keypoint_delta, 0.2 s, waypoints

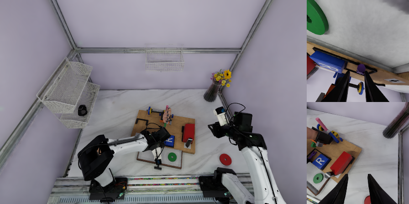R 347 665 379, -24 70 67, 94 0 33, 41. L 32 818 339, 16 90 40, -97 22 -11, 33. Camera 883, 1 77 63, 100 -1 0

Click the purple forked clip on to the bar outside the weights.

R500500500496500499504500502 L496508499501502495493505494
